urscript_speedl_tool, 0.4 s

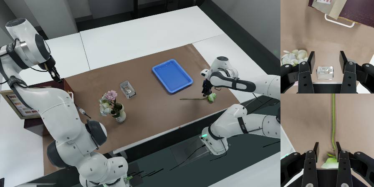R 518 1053 628, -4 98 -19, 4 19 98, 35. L -459 685 508, 0 100 -1, -54 1 84, 49. Camera 1150, 0 86 51, 100 0 0

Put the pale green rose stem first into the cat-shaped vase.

speedl(in_tool([-0.001, 0.001, 0.001, 0.00, 0.00, -0.01]), a=5) # right
rq_move(156) # right
speedl(in_tool([0.000, 0.000, 0.000, 0.00, 0.00, 0.00]), a=5) # left
rq_move(113) # left
